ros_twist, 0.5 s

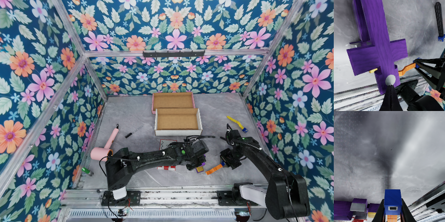R 162 -260 55, -8 19 -98, -89 -45 -1, 21. L 155 -114 115, 15 -50 -85, 25 -82 52, 0. Camera -107 50 910, 61 1 -79, 0 -100 -2

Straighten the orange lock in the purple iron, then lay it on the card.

right_twist: {linear: {x: -0.021, y: 0.099, z: -0.004}, angular: {x: -0.01, y: -0.01, z: -0.02}}
right_gripper: {position: 0.000}
left_twist: {linear: {x: 0.000, y: -0.001, z: 0.000}, angular: {x: 0.00, y: 0.00, z: 0.00}}
left_gripper: {position: 0.000}
